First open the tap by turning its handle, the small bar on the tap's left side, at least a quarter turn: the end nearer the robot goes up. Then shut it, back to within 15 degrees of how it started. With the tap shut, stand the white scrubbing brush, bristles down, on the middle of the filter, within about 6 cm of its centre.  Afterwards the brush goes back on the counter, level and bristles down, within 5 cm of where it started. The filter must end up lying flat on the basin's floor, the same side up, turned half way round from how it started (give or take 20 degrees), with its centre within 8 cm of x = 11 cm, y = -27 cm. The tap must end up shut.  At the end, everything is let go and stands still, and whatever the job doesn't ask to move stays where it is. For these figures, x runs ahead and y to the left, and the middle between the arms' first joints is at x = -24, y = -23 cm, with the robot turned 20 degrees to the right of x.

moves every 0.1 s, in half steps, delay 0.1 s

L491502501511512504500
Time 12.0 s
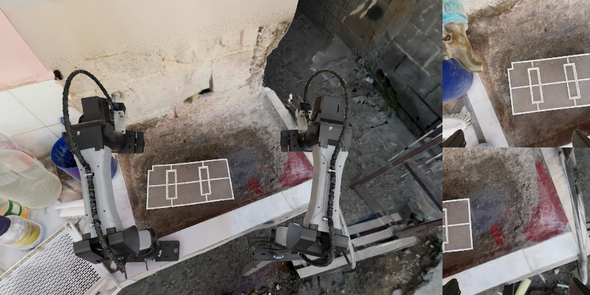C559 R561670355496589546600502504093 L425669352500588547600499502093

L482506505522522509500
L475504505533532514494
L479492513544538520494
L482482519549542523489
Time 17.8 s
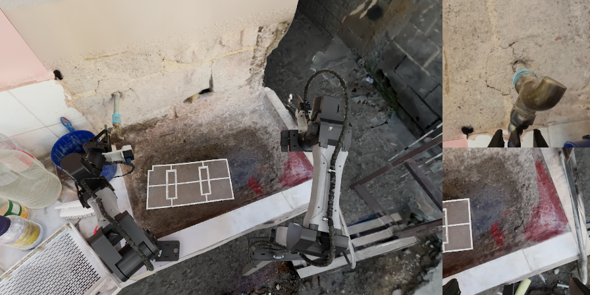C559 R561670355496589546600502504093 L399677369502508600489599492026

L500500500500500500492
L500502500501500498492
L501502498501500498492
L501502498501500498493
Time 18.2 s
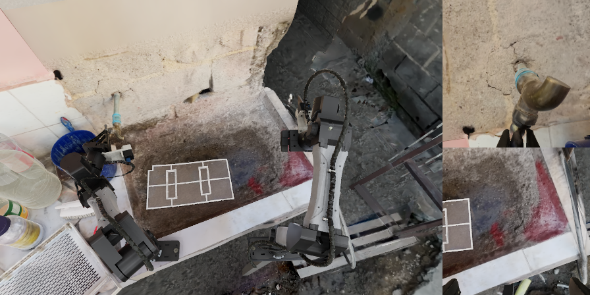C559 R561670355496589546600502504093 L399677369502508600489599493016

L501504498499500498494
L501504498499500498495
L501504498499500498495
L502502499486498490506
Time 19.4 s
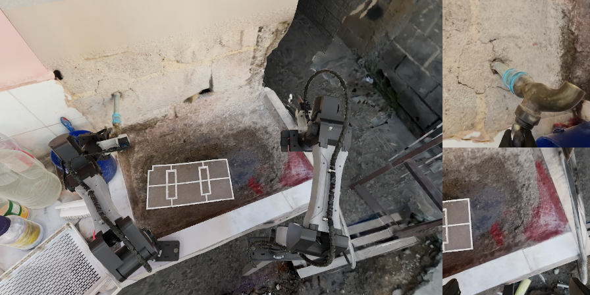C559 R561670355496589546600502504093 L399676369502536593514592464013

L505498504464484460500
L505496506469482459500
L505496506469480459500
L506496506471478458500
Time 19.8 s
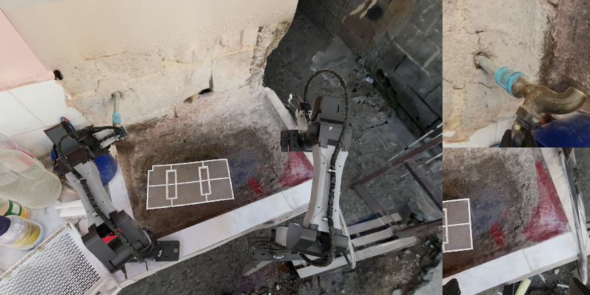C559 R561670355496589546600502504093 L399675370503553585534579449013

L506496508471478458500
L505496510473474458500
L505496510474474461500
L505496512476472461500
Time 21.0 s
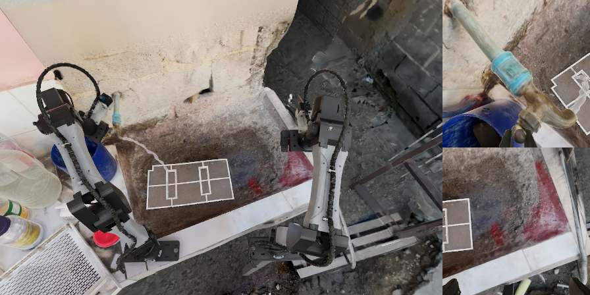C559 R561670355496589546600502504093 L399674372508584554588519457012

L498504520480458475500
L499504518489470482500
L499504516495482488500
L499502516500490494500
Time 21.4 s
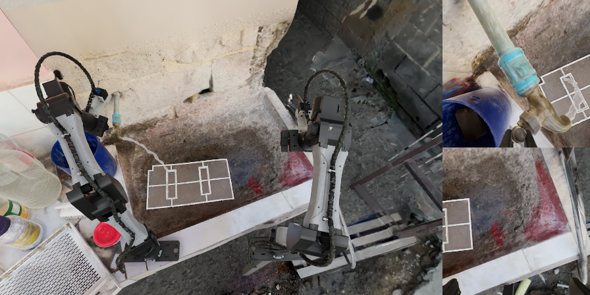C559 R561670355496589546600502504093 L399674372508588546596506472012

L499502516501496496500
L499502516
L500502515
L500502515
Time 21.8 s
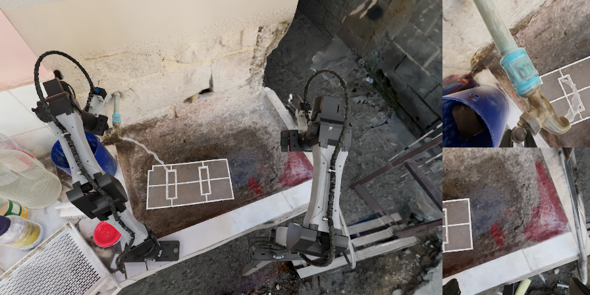C559 R561670355496589546600502504093 L399674373507589545597504476012

L500502515
L500502515
L500502513513514506500
L503500509521528513500
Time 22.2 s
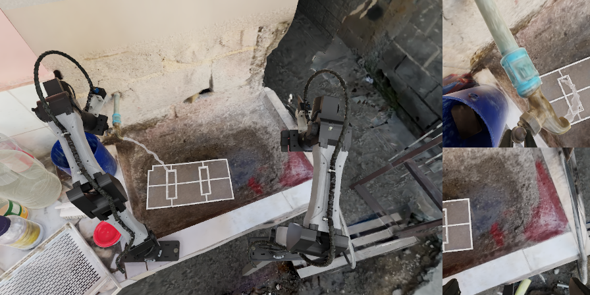C559 R561670355496589546600502504093 L399674373508589545597504476012

L504500507528538519500
L505498506530546524500
L507498504531550530500
L507500504532552533500
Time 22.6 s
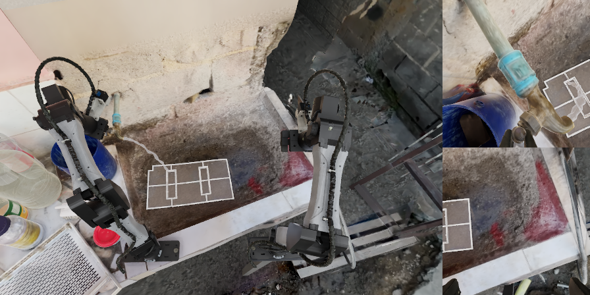C559 R561670355496589546600502504093 L399674372507584554593513467012

L506500502531552537500
L506500500530552538500
L506500500531550541500
L507500498531548543500
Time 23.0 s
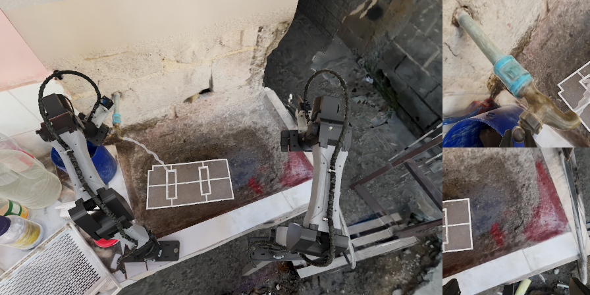C559 R561670355496589546600502504093 L399674372507577564583531453012

L507502498532546545500
L506502495532544545500
L506502495532540547500
L506504495531538549500
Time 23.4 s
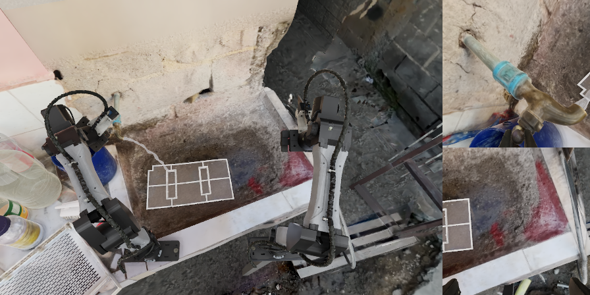C559 R561670355496589546600502504093 L399674371506567574567552447012

L504504495530536551500
L504506495530534551500
L504506495533530550500
L502508494534528552500
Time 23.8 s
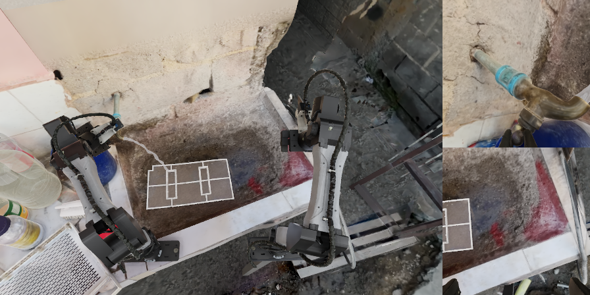C559 R561670355496589546600502504093 L399675370504556583548572450013

L502508494534526552500
L502508494534522552500
L501508496534520552500
L499508496537516551500
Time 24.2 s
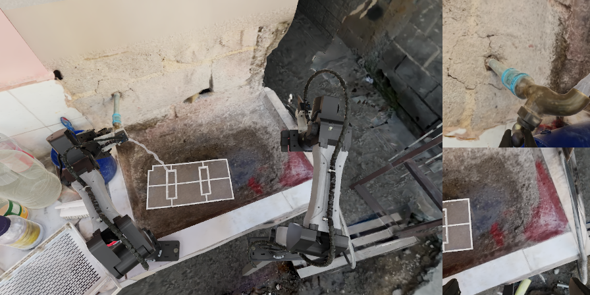C559 R561670355496589546600502504093 L399675370502540591528588461013

L499510496537514549500
L499510496537512549500
L499510498538510547500
L497510497540508546500
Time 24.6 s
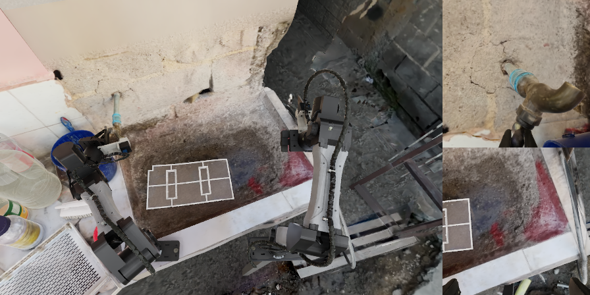C559 R561670355496589546600502504093 L399676369502521598507597478013

L496510499542512540500
L498508499541516536500
L501504498530512526500
L501500498518504518500
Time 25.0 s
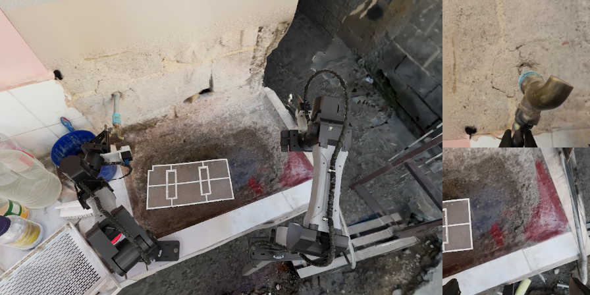C559 R561670355496589546600502504093 L399676369508500600489599501013

L498506499506496508500
L498506499501496504500
L498508499500496506500
L498508499500496506500
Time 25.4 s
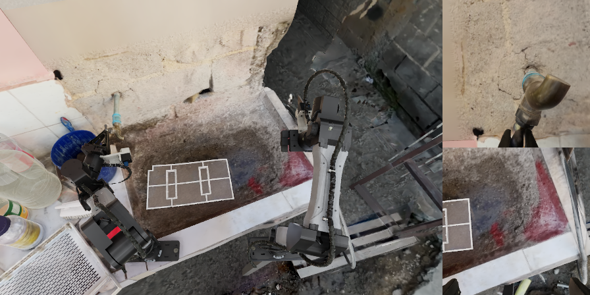C559 R561670355496589546600502504093 L399676369511496599487599506014

L500508500500496506500
L498508499500494506500
L498506499500494506500
L498508499498494506538
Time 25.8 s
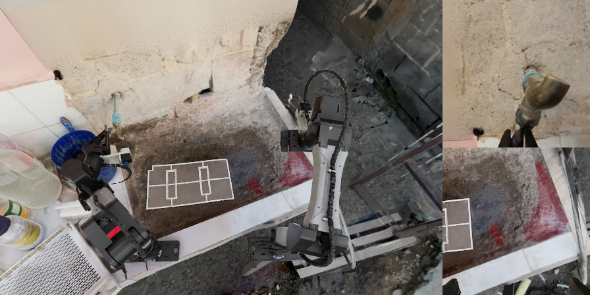C559 R561670355496589546600502504093 L399676369511496599487599506014

L498508499498494506538
L497508497499494504522
L493508496498494501500
L495508494
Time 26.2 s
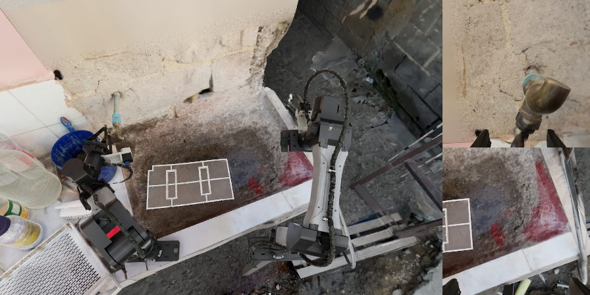C559 R561670355496589546600502504093 L399676370510495599484599506050

L497506495
L497506470497498495500
L496504444498498493500
L494502444496494480500
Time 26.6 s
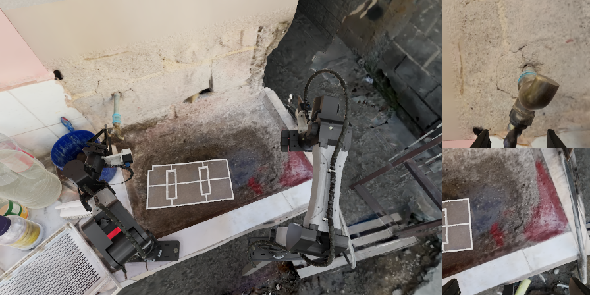C559 R561670355496589546600502504093 L398678367507496600484599505050

L500502458492494464500
L502510473488494450500
L495518475486490443500
L489526476483484438500
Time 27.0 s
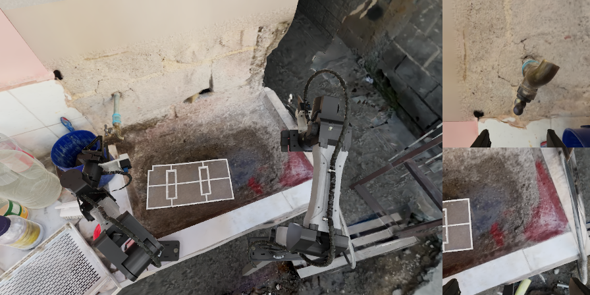C559 R561670355496589546600502504093 L398677360502497600495600503050

L486530477484482437500
L484532478484480437500
L479534479484478435500
L479534479486478435500
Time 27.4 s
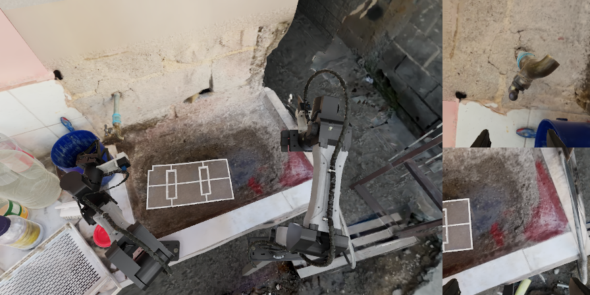C559 R561670355496589546600502504093 L397679357494504600520598498050

L479532479488476438500
L479528479490476438500
L480526477490474438500
L479524479491472441500
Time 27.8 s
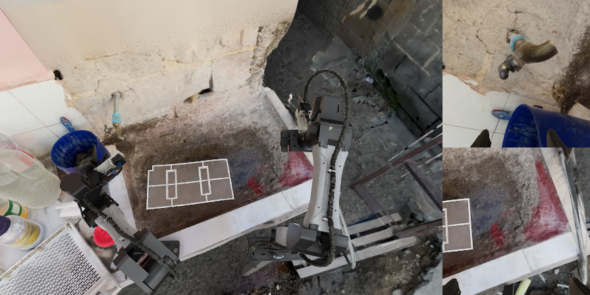C559 R561670355496589546600502504093 L395682354486511598543590496050

L479518479492472443500
L479512481494472444500
L479506481495470446500
L477504480495468448500
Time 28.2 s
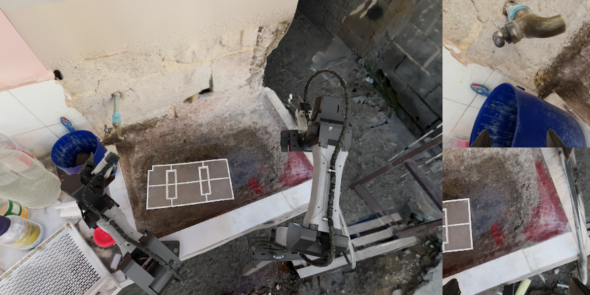C559 R561670355496589546600502504093 L392688351476523595566575498050

L477504480497468449500
L479504481497468449500
L479506481499466449500
L479504481498464451496
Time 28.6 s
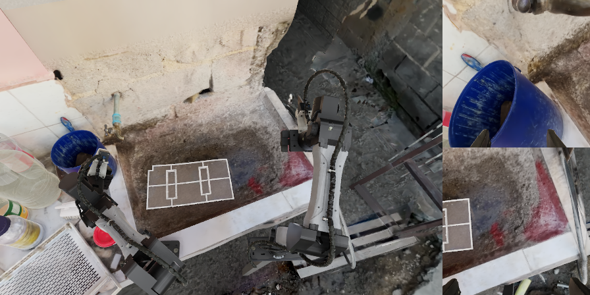C559 R561670355496589546600502504093 L389692347468535588583555509050

L479504481499464454500
L479504481499462456500
L479506481499460456500
L480508483499460456500
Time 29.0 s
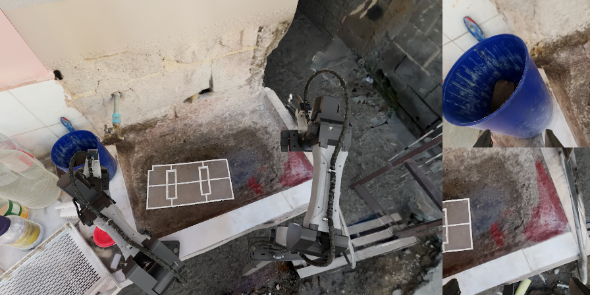C559 R561670355496589546600502504093 L386695344461545580590537524047

L480508483501458456500
L478508483500458458500
L478506483500456460500
L476506482501454463500
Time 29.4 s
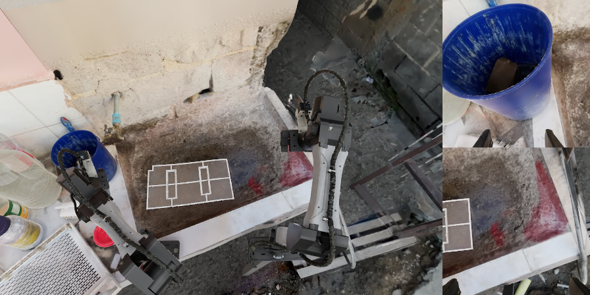C559 R561670355496589546600502504093 L383698340456556570589519541047

L478504483500454465500
L477506480502452467500
L477506480501450469500
L475506480501448471500
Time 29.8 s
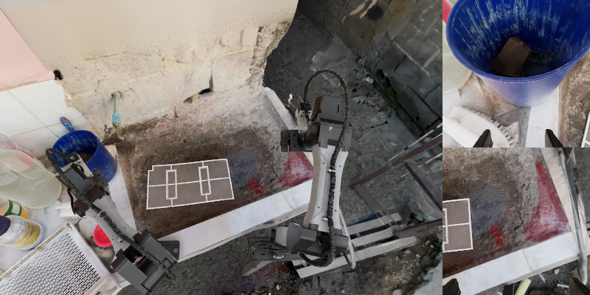C559 R561670355496589546600502504093 L381702337452566558580506559047

L475504480501448471500
L473504479499446475500
L473504477501444477500
L474506475500444479500
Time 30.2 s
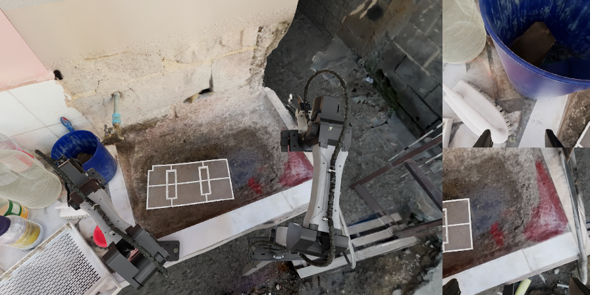C559 R561670355496589546600502504093 L378705334449574544564498577047

L472508475500442481500
L472506475498442485500
L472506475498442487500
L474506475499444491500
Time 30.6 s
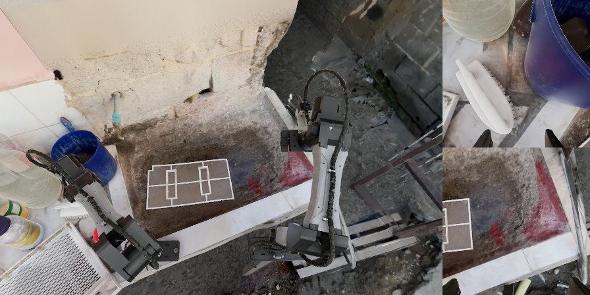C559 R561670355496589546600502504093 L375708330448580530544495590047

L476504476498448493500
L479502481499454496500
L485496487501468498500
L486496492500472500500
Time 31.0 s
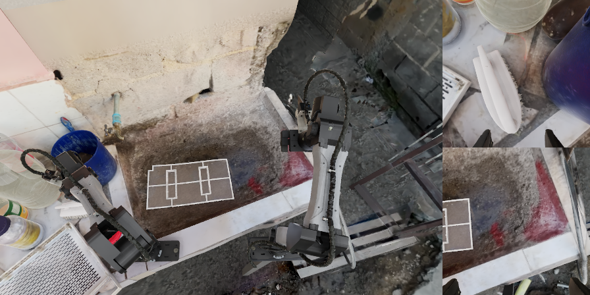C559 R561670355496589546600502504093 L372710327447583514521497598047

L486498492499472502500
L483502493498470501500
L484502491498470501500
L485498493499474502500
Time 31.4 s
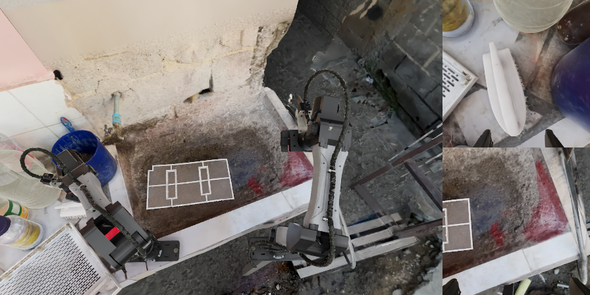C559 R561670355496589546600502504093 L371712325446584506507498600047

L489492496499482502500
L490490499501488502500
L492488500501492502500
L493490502
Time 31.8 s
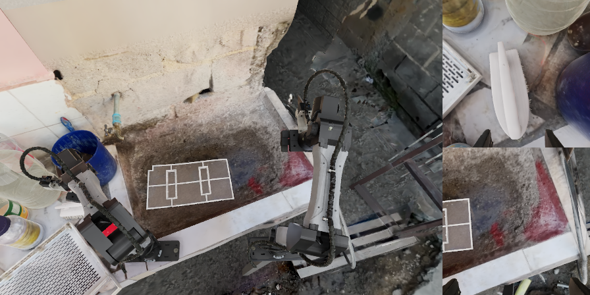C559 R561670355496589546600502504093 L370713324446584501500498600047

L493490502
L493492502
L498496501
hold
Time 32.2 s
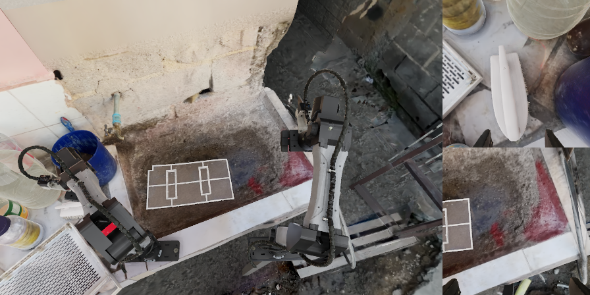C559 R561670355496589546600502504093 L369712324445583501498498600047

hold
hold
hold
L490522497498498501500
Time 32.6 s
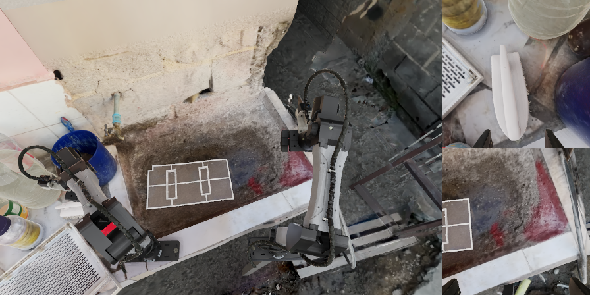C559 R561670355496589546600502504093 L369712324445584500497498600047

L481546492498492501500
L472572487498488501500
L470588481498484501500
L476566484499488502500
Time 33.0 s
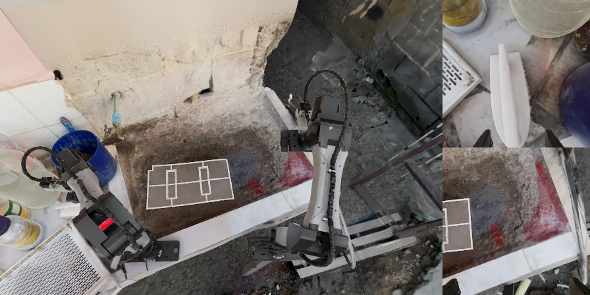C559 R561670355496589546600502504093 L367718324446584497495501600047

L472554487503488505500
L469550491504488507500
L472556487502486507500
L479558485501488504500
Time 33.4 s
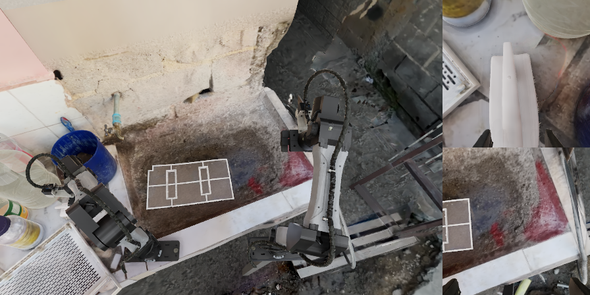C559 R561670355496589546600502504093 L363727322446584493489502599047

L485536489503492505500
L488516490503494505500
L494506492503496505495
L499508491501496502495
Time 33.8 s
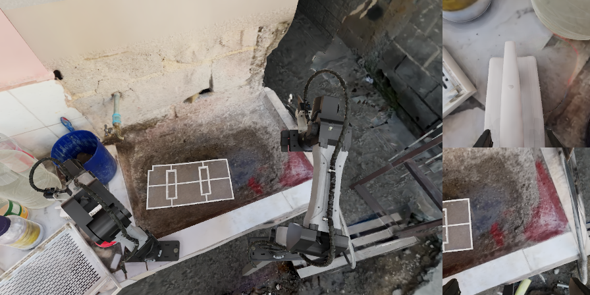C559 R561670355496589546600502504093 L361732322445583491486501599046

L501510490500498500490
L502510488500498500490
L504510489498498499490
L502506492498500499490
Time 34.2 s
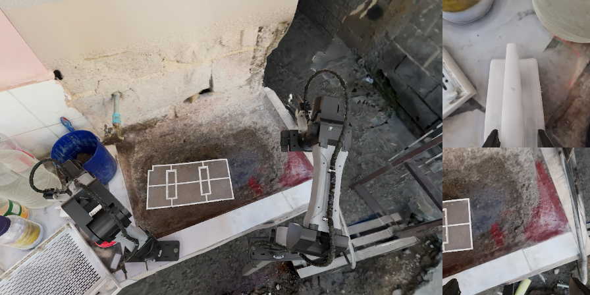C559 R561670355496589546600502504093 L361733321444583491485501599033

L501502498500500500490
L500500500500500500490
L500500500500500500490
L501500498500500500490
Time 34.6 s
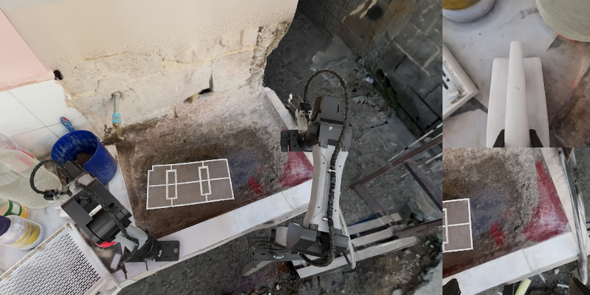C559 R561670355496589546600502504093 L361733321444583491485501599020

L501500498500500500491
L501500498500500500492
L502500499501500498493
L502500499501500498493
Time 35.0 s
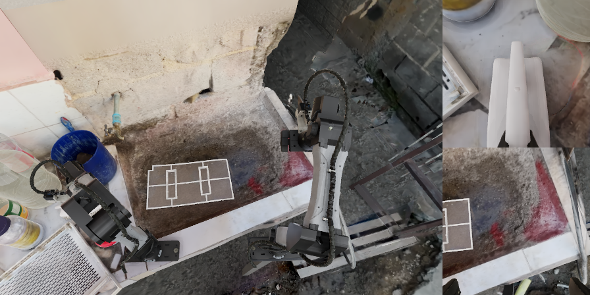C559 R561670355496589546600502504093 L361733321444582491484501599014

L502500501501500498495
L502500501501500498505
L502482501
L501464502
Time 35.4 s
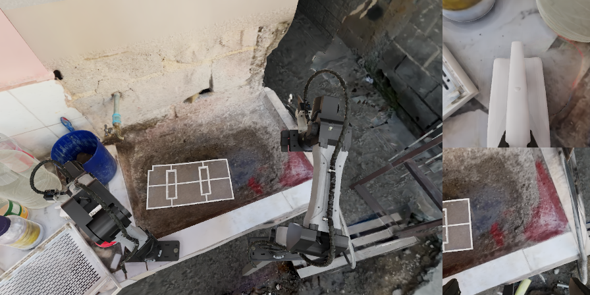C559 R561670355496589546600502504093 L361733321444582491484501599014

L500438506
L494412513
L489386524505502504500
L490376526505502506500
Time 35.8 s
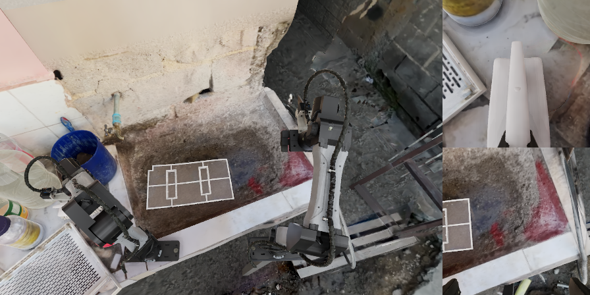C559 R561670355496589546600502504093 L361727320446583489484503599014

L499412518
L506450508
L510480501
L507484504
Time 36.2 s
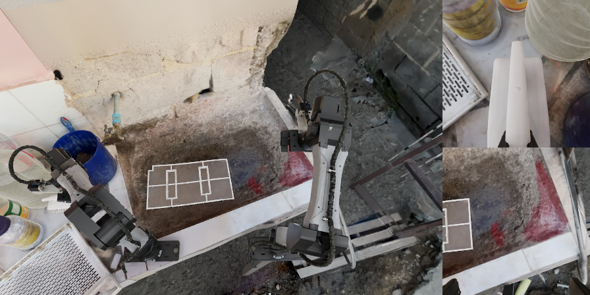C559 R561670355496589546600502504093 L360716322445583490484502599014

L501480511
L496478511505500504500
L493478510505500506500
L492482506505500506500
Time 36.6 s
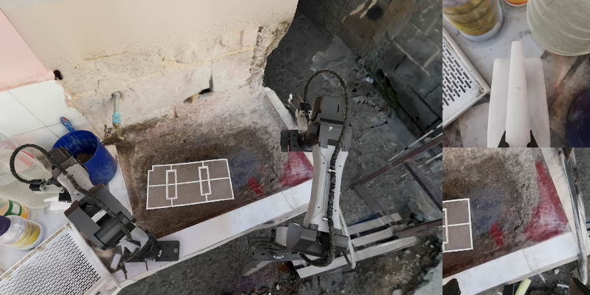C559 R561670355496589546600502504093 L361715322446584489485503599014

L497492503
L498498501
hold
hold
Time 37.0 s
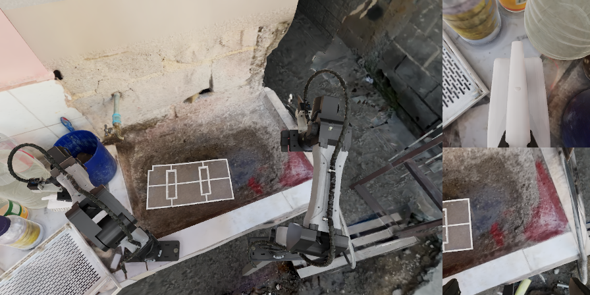C559 R561670355496589546600502504093 L360713322445583490484501599014

hold
hold
hold
hold
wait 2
